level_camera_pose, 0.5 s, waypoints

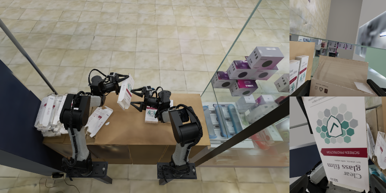R -51 757 477, -97 -2 23, -7 98 -21, 93. L -85 768 595, 93 0 37, -7 -98 16, 80. Camera 943, 2 84 54, 100 -2 0
R487689369403498523493598479093 L479692399593500537493402516080

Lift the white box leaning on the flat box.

R487688370403498524493598482094 L479692399593500537493402517079
